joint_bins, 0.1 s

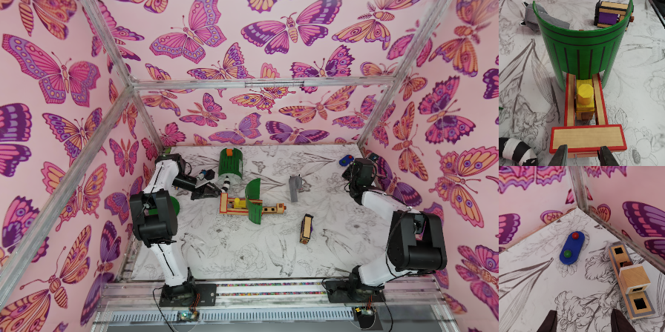R joints -5 91 51 9 22 24, 443 -408 151, 76 -44 -47, -58 -80 -18, 41. L joints 7 112 91 -84 54 108, 339 210 161, -5 -83 -56, -100 6 1, 26. Camera -105 73 888, 62 0 -78, -2 -100 -1

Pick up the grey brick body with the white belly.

123 129 121 134 124 122 114 128 128 128 128 128 128 71
